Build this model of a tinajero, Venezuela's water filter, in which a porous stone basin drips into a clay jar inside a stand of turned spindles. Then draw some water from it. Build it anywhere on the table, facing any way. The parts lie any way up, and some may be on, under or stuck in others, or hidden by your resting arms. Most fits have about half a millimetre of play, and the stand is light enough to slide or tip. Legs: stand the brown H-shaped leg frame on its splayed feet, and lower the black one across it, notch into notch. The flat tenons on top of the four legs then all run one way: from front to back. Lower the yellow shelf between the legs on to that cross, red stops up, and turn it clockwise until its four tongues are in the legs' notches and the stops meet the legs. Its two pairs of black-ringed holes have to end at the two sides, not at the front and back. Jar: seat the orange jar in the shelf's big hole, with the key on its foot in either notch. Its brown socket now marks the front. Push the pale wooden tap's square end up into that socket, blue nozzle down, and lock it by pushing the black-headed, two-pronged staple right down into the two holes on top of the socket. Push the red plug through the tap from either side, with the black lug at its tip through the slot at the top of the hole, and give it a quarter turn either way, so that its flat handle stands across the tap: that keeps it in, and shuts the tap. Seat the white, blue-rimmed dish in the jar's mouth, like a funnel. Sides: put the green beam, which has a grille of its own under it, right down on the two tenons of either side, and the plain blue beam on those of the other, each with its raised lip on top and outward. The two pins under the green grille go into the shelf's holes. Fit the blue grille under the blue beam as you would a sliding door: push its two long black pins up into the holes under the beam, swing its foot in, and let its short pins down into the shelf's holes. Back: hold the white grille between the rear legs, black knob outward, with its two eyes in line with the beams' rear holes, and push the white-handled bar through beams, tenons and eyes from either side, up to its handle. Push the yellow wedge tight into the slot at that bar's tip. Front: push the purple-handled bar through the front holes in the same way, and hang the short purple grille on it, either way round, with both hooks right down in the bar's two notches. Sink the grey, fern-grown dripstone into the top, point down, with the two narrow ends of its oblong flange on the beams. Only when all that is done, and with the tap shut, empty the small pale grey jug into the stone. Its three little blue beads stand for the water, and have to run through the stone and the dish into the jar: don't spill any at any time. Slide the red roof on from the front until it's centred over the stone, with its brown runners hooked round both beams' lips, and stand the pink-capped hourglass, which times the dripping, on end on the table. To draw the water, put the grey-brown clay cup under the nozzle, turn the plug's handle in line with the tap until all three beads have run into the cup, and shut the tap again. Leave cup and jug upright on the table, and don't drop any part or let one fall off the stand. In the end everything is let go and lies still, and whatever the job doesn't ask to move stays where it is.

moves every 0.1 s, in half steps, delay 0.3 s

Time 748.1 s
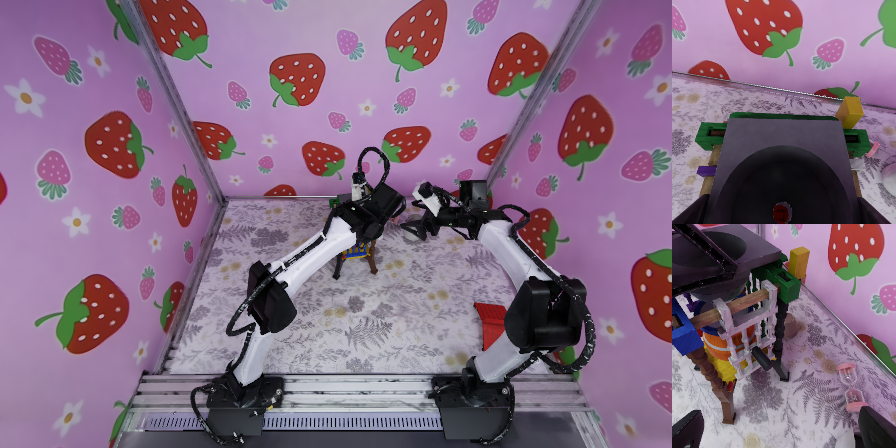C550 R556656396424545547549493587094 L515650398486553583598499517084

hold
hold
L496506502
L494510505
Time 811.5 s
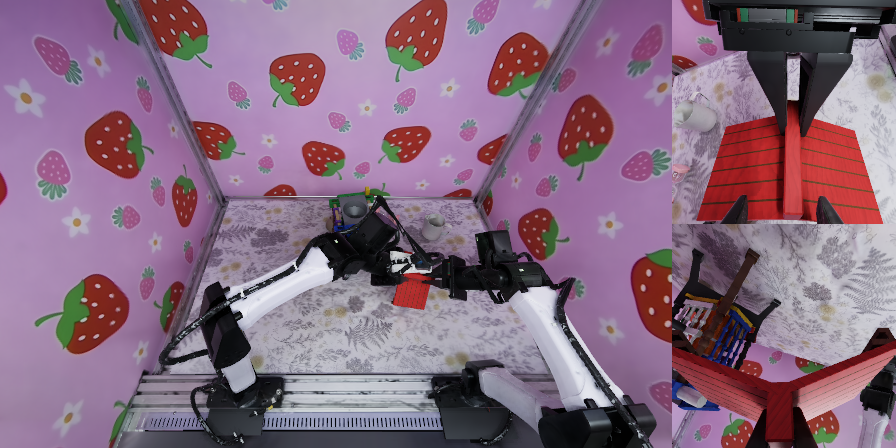C550 R560664345435568534487535407012 L547655345572567517489535407041

L512528497
L514528495
L512530497
L508526496
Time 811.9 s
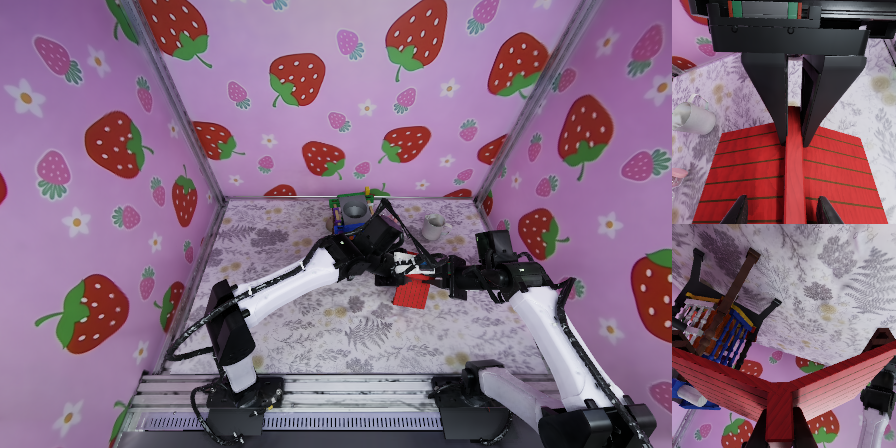C550 R560664345435568534487535407012 L550657346572567517489536407041

L504520495
L502516494
L500516493
L499516494
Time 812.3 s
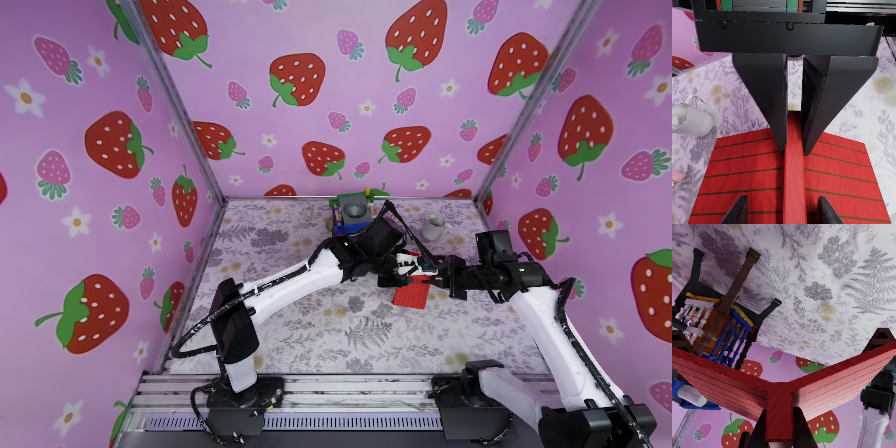C550 R560664345435568534487535407012 L551659346572567517489535407041

L498516496
L500508497
L498504499
hold
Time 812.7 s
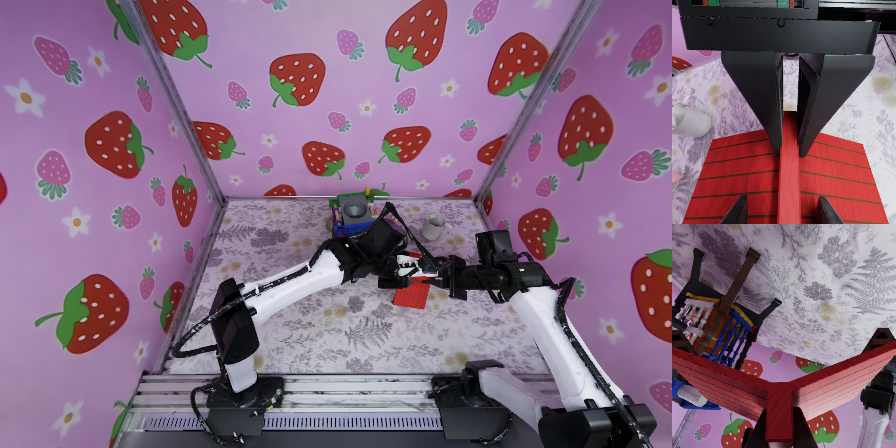C550 R560664345435568534487535407012 L551660345572568517489535407041

hold
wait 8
L500500500501500498460
L500500500501500498460
L500498500501500498482
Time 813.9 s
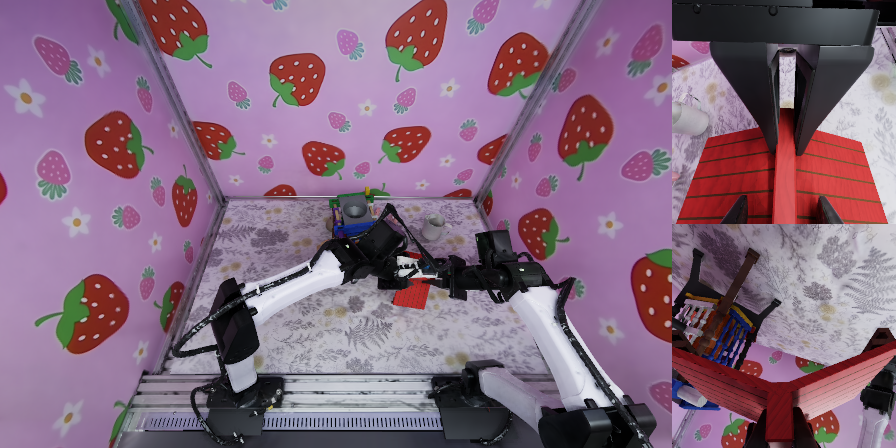C550 R560664345435568534487535407012 L551661345571568516488535407041

L497498500500500500489
L497498500500500500489
L497498500500500500489
hold
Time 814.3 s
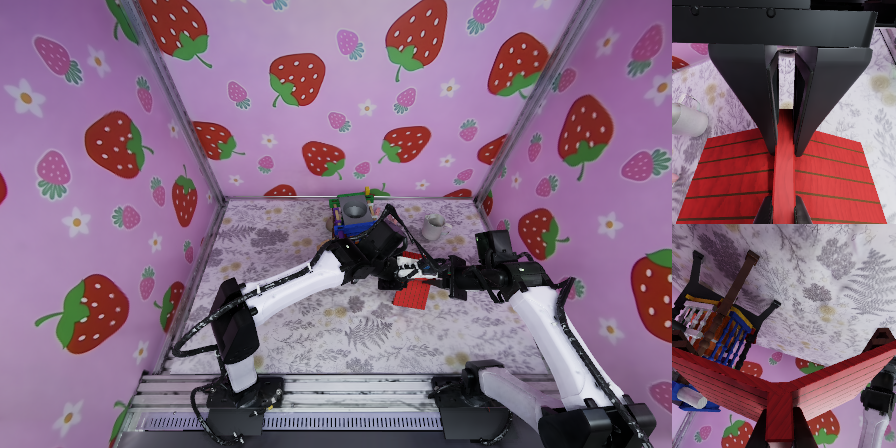C550 R560664345435568534487534407012 L552661345572568516488535407012

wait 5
R500498500
R500498500500500500524
R500498500500500500524
R500500500500500500519
R503506500 L502490501
R504508501 L504488501
R504508501 L504488501
R504508501 L503488502
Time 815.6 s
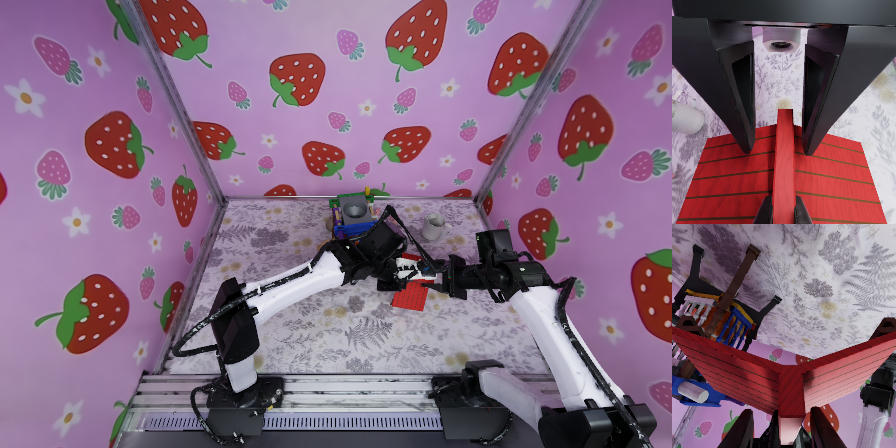C550 R559663345434567534487535407035 L551662345571569515488533407012

R503508500 L503488502
R503508500 L503488502
R504506501 L504488501
R503506500 L503488502
R503506500 L503490502
R501506498 L502494501
R501504498
R501504498
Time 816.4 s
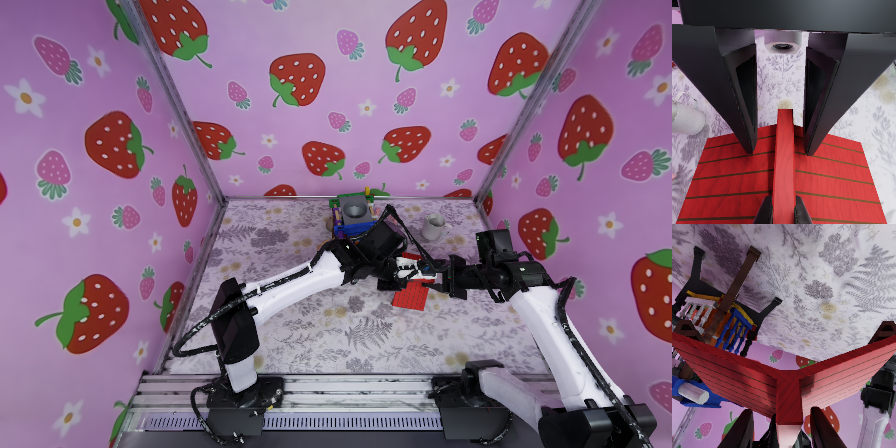C550 R560663345435568534487535407035 L551661345571568516488534407012

R501504498
R500504497
R500502497
hold
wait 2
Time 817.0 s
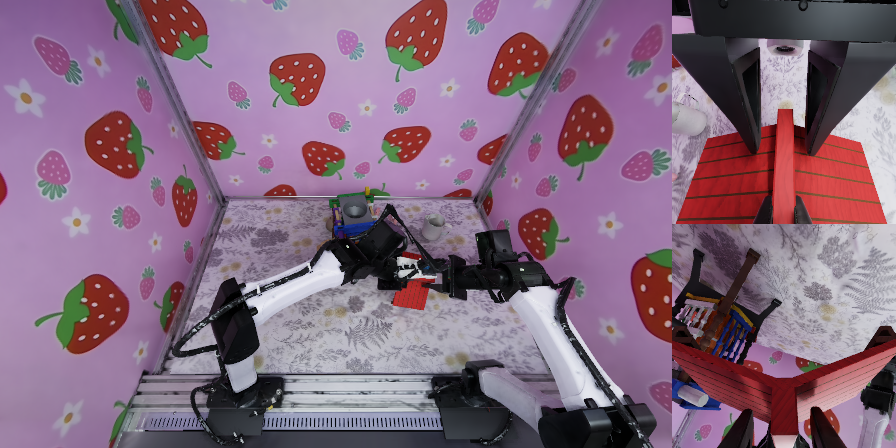C550 R560664345435568534487534407035 L551661345571568516488534407012

R508492496
R516484492
R525472486
R529456484
R530448480
R526450475503494502500
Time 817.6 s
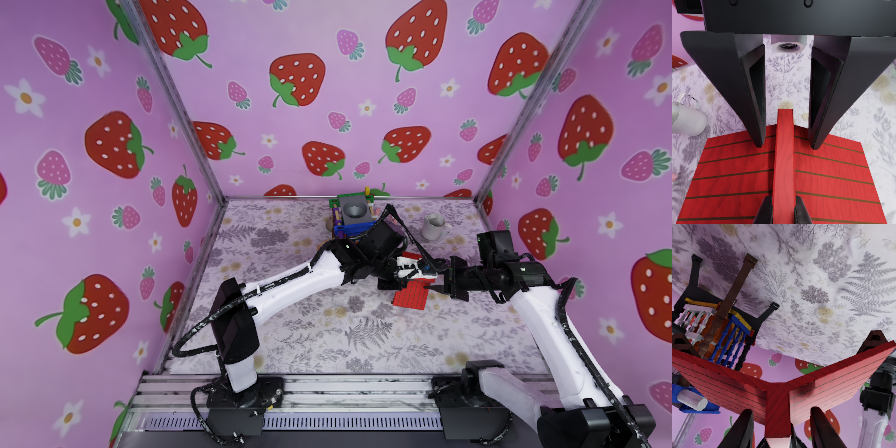C550 R562664344436569534486533407035 L551661345572568516488534407012

R521458471500494503500
R516462472500492503500
R511466488505490504465 L488488499
R506466502510488503465 L477474501
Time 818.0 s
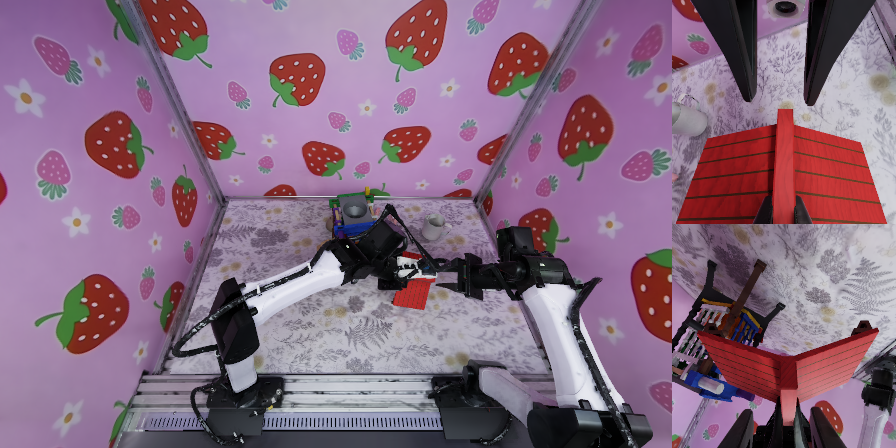C550 R569657342438569536485535407035 L552661345572568516488534407012

R503468527520486500486 L461454496
R502468544528484499500 L447436491496502502490
R500470557534482498500 L436426490493506500490
R500470567540482497500 L431428486489508502490
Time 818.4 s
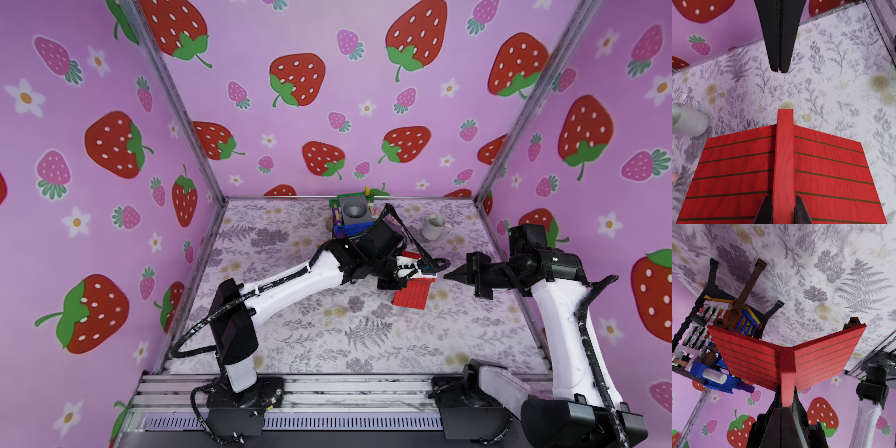C550 R571654342437569535488536408000 L550659345572568516489535407012

R497470568542482496500 L431446482486512502490
R496468569545482496500 L431458482480514503490
R494468572546482494500 L430462481478516503490
R494468572546482494500 L430462483476518502490
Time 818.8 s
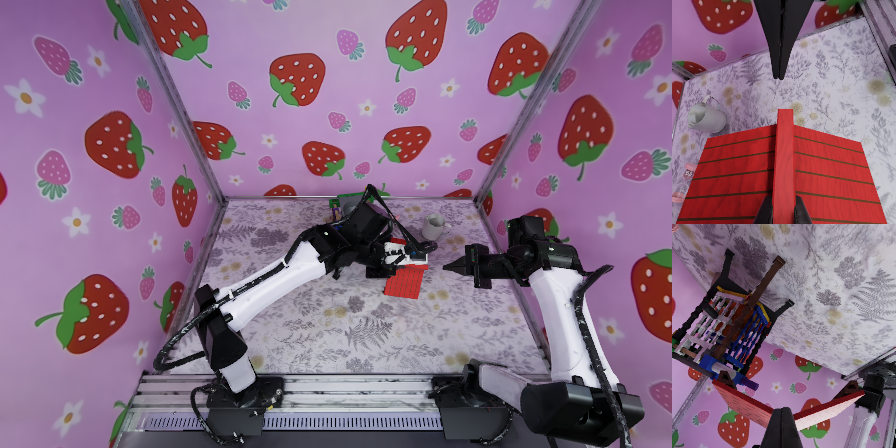C550 R572654350436566538495547412000 L541644346575564517490536407012

R491470573546480494500 L429460488474518495490
R489470572546480494500 L430466493470520493490
R488470571546480494500 L432474497469518492490
R486470569546480494500 L438482507467516491490
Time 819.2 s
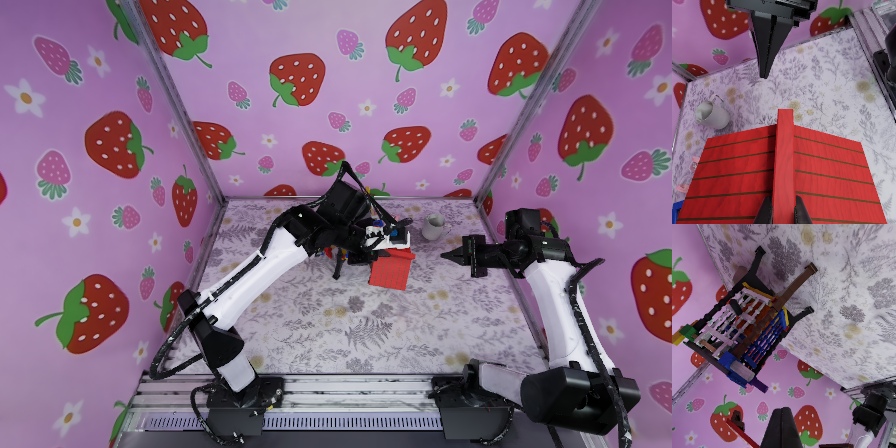C550 R572653359435562545502560420000 L530633348577562511488531406012

R485472568546480494500 L444496516464516488490
R484474565546480494500 L447506525462514487490
R483474564546478494500 L448514534465510487490
R481478563546478494500 L450512535466506485490
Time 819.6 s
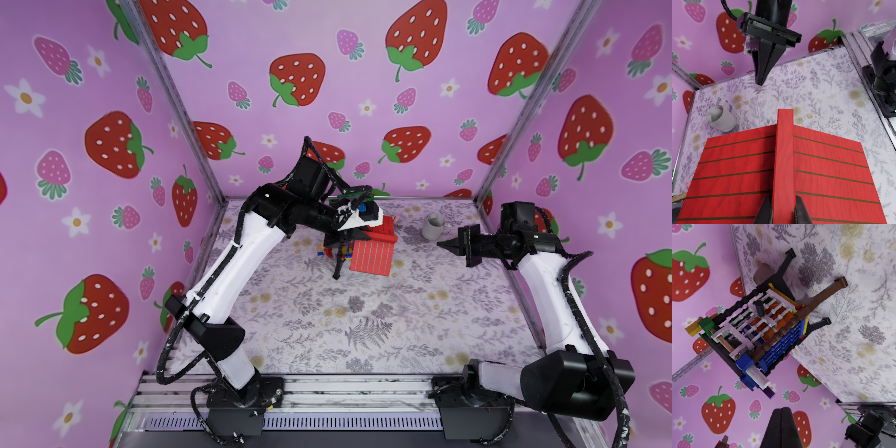C550 R571652368434556549510572432000 L518624353583556505488527404012

R481480560545480493500 L450510535469504482490
R477480558545480493500 L449514539470502483490
R477480555545480493500 L449520542472500484490
R476482552545480493500 L451524546472498484490
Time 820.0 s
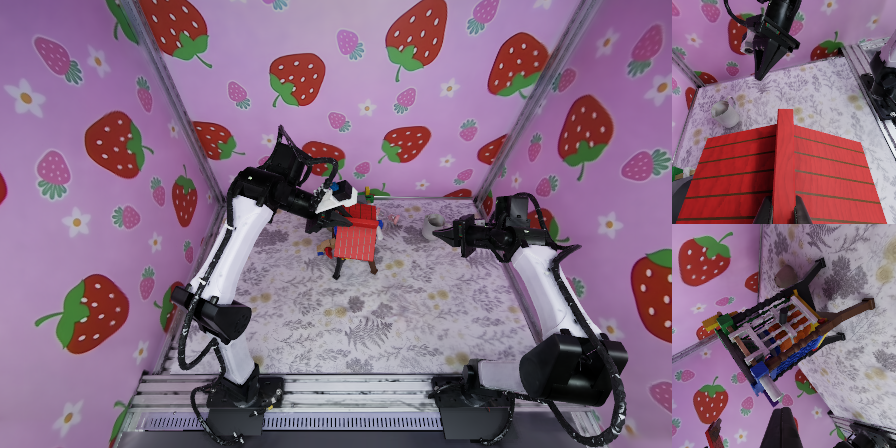C550 R570651377431550553518582446000 L508623363586551503492520402012

R475484551545480493500 L451532546473496485490
R473484550546480494500 L448536546473494485490
R473482547546480494500 L448538546475492487490
R471484546546480494500 L449542549474490488490
